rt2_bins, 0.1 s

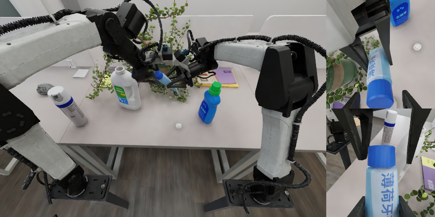R 356 2 194, -24 91 -34, 94 30 14, 41. L 336 47 239, 27 -53 -80, -94 1 -33, 55. Camera -86 2 548, 64 3 -77, 3 -100 -1

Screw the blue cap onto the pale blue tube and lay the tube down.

0 128 128 129 128 127 128 255 128 128 128 128 128 128 103
